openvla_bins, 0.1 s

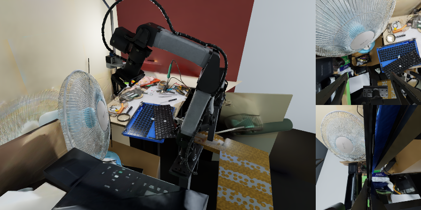R 79 148 974, -97 21 -14, 10 83 55, 4. L -136 -67 743, -42 68 60, 47 -41 78, 92. Camera 606, 0 -87 -49

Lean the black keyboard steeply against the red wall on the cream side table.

128 126 127 128 128 128 0 128 128 128 128 129 128 255
